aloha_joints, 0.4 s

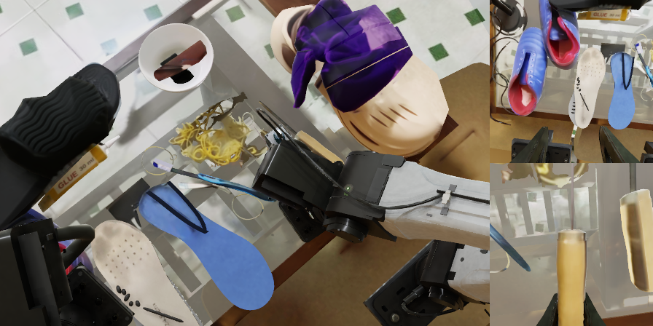R joints 26 74 35 -42 9 30, 202 -159 22, 21 -7 -98, -8 -100 5, 22. L joints -25 79 86 -82 -9 -30, 252 143 229, 29 4 -96, 11 -99 -1, 51. Camera 153 4 746, 21 -17 -96, -64 -77 0
[-0.428, 1.373, 1.495, -1.439, -0.154, -0.522, 0.55, 0.457, 1.284, 0.605, -0.732, 0.152, 0.525, 0.24]

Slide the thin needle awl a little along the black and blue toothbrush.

[-0.428, 1.373, 1.495, -1.439, -0.154, -0.522, 0.56, 0.506, 1.332, 0.569, -0.668, 0.178, 0.630, 0.13]
